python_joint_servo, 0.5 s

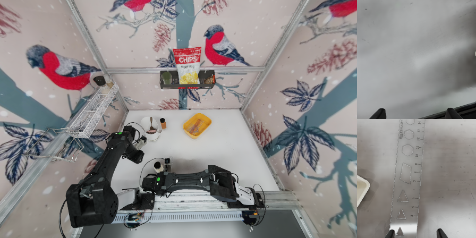R joints 84 133 105 -63 29 84, 129 121 38, 47 -7 -88, -2 -100 7, 39. L joints 4 75 58 -72 0 29, 206 321 127, -1 0 -100, -42 -91 0, 54. Camera -52 62 798, 65 0 -76, -1 -100 -1
right.servo_j([1.465, 2.323, 1.826, -1.100, 0.506, 1.473])
right.gripper.move(0.039)
left.servo_j([0.078, 1.315, 1.006, -1.259, -0.002, 0.508])
left.gripper.move(0.054)

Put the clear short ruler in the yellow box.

right.servo_j([1.205, 2.215, 1.796, -1.096, 0.222, 1.259])
right.gripper.move(0.050)
